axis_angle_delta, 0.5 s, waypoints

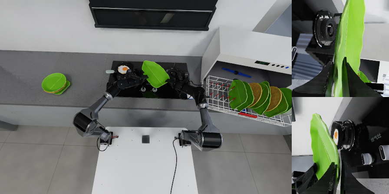R 321 -148 194, 64 69 -34, -15 -32 -93, 5. L 338 9 204, 59 -70 -40, 16 -39 91, 12. Camera -177 6 865, 48 0 -88, 1 -100 1

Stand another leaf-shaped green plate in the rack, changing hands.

right position: -0.1 0.1 0.0; rotation: 0.76 -0.28 0.58 0.2; gripper: 0.0
left position: -0.1 -0.1 0.4; rotation: -0.98 0.20 0.03 1.4; gripper: 3.6
